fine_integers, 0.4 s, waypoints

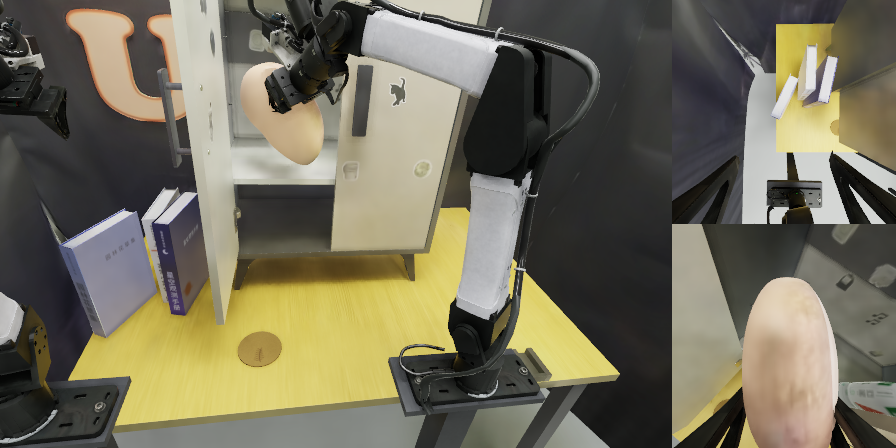R 407 -37 522, 77 31 -56, 52 -81 28, 66. L 275 357 490, 46 1 -89, 1 -100 -1, 92. Camera -321 -18 683, 84 -15 -52, -14 -99 7
40662,-3656,52169,-25816,-9738,-14676,6568,27523,35696,49030,-30456,-53,-7371,9180

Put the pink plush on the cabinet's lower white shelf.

50734,-2270,51145,-26515,-9407,-15822,2496,27533,35693,49050,-30452,-52,-7386,9180
